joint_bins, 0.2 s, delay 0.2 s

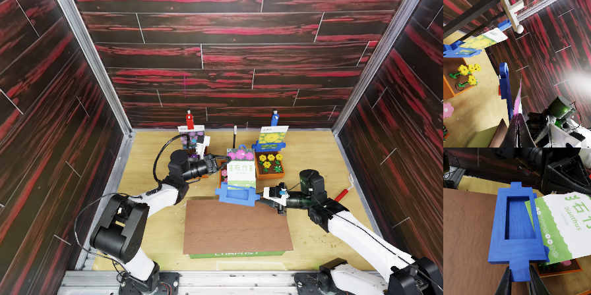R joints 20 65 35 -3 -50 -44, 237 -78 197, 24 90 -36, 95 -14 29, 20. L joints -22 94 47 47 48 -62, 364 33 253, 36 -93 0, -43 -17 89, 3. Camera -116 53 914, 63 0 -78, 0 -100 0

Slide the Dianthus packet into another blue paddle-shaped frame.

128 128 128 128 128 128 20 128 128 128 126 129 129 0
